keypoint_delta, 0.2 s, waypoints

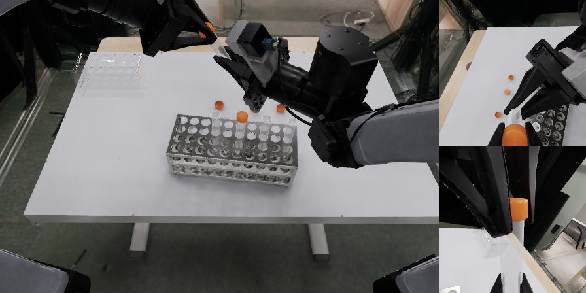R 6 316 408, -82 0 58, 51 -45 73, 14. L -20 261 391, 74 59 31, 23 21 -95, 20. Camera 549, 0 81 59, 100 0 0

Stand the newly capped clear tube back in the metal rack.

R500500500507493510493506489 L500500500498498508502501492
